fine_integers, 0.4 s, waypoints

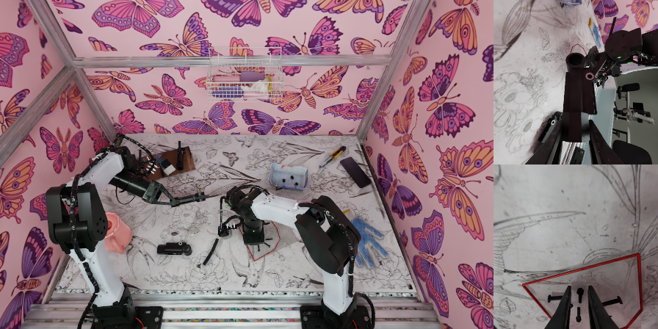R 242 -68 18, -1 0 -100, 100 6 -1, 19. L 311 192 157, -19 -84 -50, -46 -38 80, 30. Camera -116 -51 884, 62 0 -78, 0 -100 -1
24232,-6847,1813,-21573,-22819,118,1878,31086,19241,15733,20068,-6176,900,2998

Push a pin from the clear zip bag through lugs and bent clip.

24278,-6772,1609,-21539,-22795,282,1806,30956,19216,15823,20049,-6086,775,0
